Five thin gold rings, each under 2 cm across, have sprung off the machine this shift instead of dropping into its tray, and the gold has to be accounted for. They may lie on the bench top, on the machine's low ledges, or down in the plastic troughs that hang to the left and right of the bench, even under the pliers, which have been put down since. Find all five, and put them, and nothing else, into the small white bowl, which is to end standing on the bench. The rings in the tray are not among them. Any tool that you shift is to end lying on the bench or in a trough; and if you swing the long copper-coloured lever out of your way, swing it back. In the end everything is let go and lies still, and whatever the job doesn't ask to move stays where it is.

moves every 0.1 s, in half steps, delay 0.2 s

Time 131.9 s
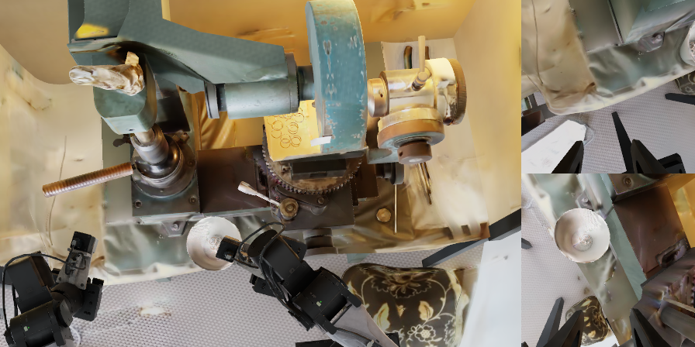C574 R500793297468584543535468588044 L420803285510591539597500476045

R559492463493526517500
R529498472494514513500
R509498483496508511500
R494492489500502512500
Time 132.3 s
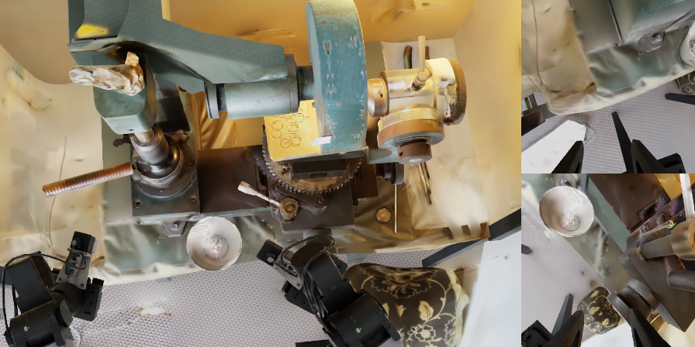C574 R517790291474584547554472579044 L420803285510591539597500476045

R491490494500502512500
R491488494502502513500
R490486496502502513500
R490488496502500513500
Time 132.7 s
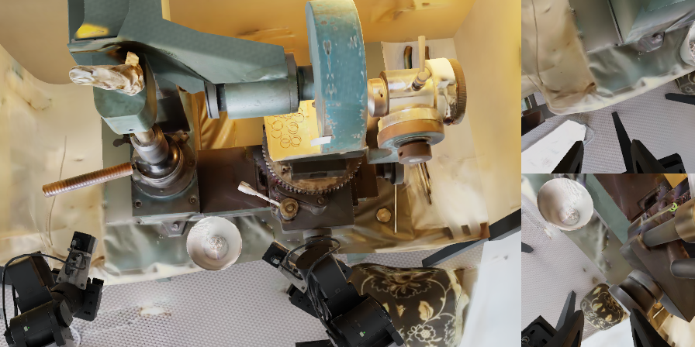C574 R519791290475585546556474579044 L420803285510591539597500476045

R492490499503500509500
R496490501503500507500
R497494504
R497494504
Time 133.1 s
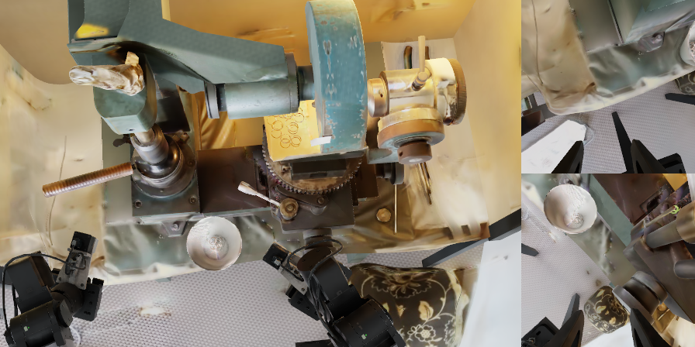C574 R518790289471584546557476579044 L420803285510591539597500476045

R499496506
R499496506
R499496506
R497496504
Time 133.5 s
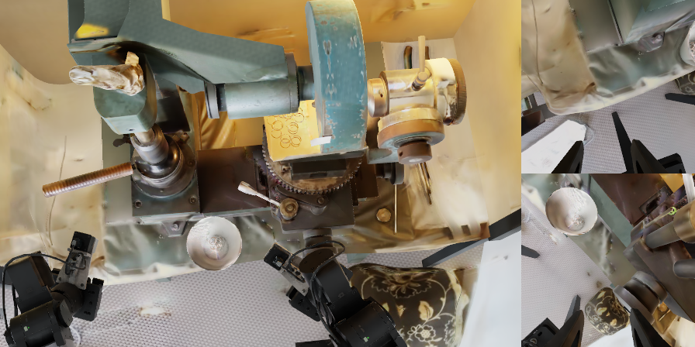C574 R518790288470584546557477578044 L420803285510591539597500476045

R497496504
R497496504
R497496504
R499496504
hold
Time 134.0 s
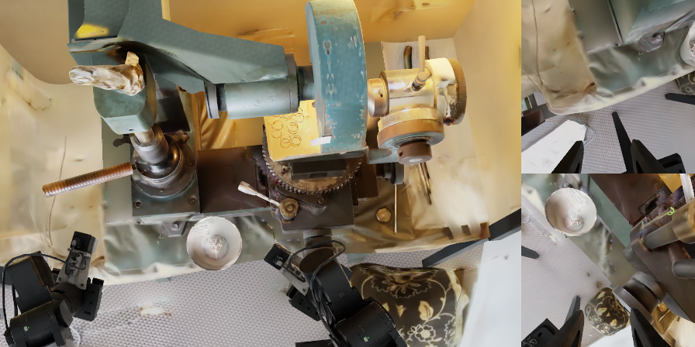C574 R518790289470583547558477578044 L420803285510591539597500476045

hold
hold
hold
hold
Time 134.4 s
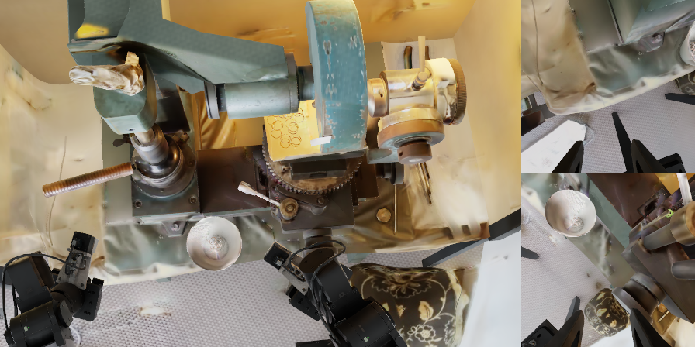C574 R517789289470583547558477578044 L420803285510591539597500476045

hold
hold
hold
hold
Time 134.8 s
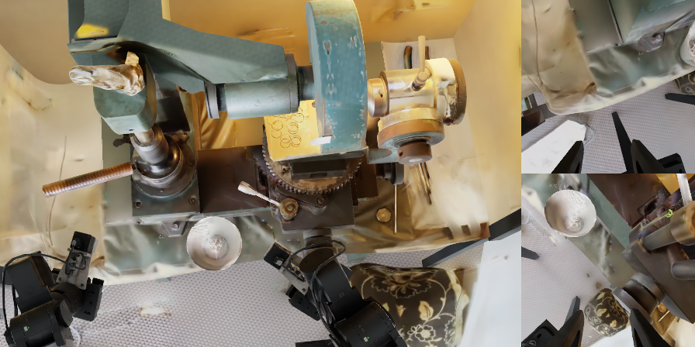C574 R517789289470583547558477578044 L420803285510591539597500476045

hold
hold
hold
hold
